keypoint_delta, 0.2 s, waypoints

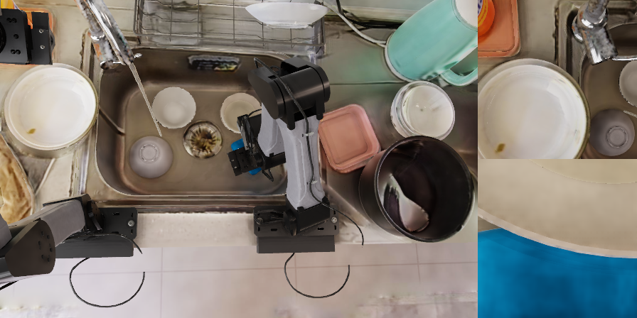R 155 1020 197, -7 98 17, 93 0 36, 92. L -270 532 274, 0 90 44, 100 0 1, 92. Camera 1049, 12 98 18, 99 -12 0

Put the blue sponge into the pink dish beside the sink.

R500515501500499500502500495 L500500500
